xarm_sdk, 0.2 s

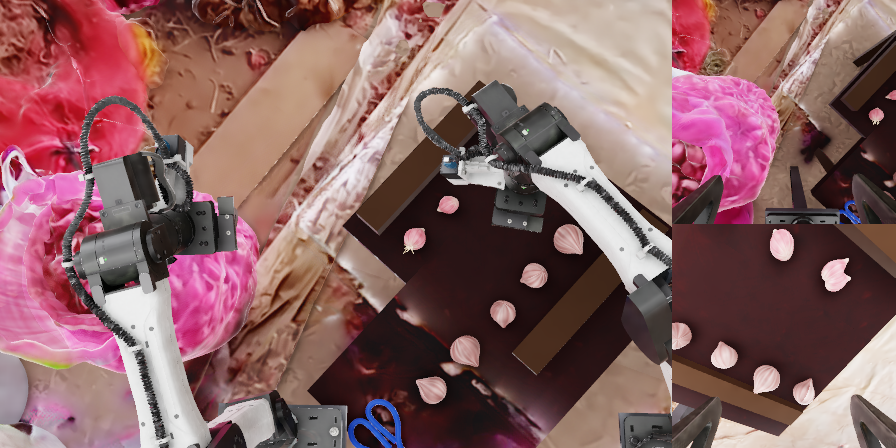R 348 -69 154, 4 2 -100, 98 -17 4, 93. L 272 361 323, 42 1 -91, 1 -100 0, 94. Camera 5 -15 1280, 25 19 -95, 3 -98 -19
right.set_servo_cartesian([348.3, -68.8, 153.6, 178.0, -1.4, 80.0])
right.set_gripper_position(836)
left.set_servo_cartesian([272.4, 360.5, 323.4, -180.0, -24.7, 0.6])
left.set_gripper_position(850)

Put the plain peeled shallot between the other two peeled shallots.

right.set_servo_cartesian([340.6, -78.1, 173.1, 178.2, -2.0, 80.6])
right.set_gripper_position(850)
left.set_servo_cartesian([272.2, 360.4, 323.5, -180.0, -24.7, 0.6])
